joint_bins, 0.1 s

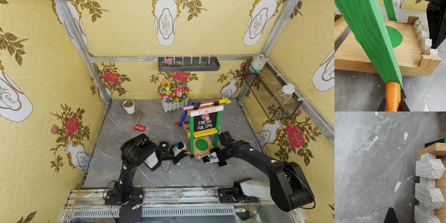R joints 13 72 32 -40 -25 -91, 177 -184 47, 4 46 -89, 95 24 17, 0. L joints -47 118 29 69 31 6, 229 -46 44, 21 -93 -31, -97 -24 7, 16. Camera -140 64 889, 65 0 -76, -1 -100 -1

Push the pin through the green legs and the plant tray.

128 129 129 128 128 127 0 128 128 128 128 128 128 39
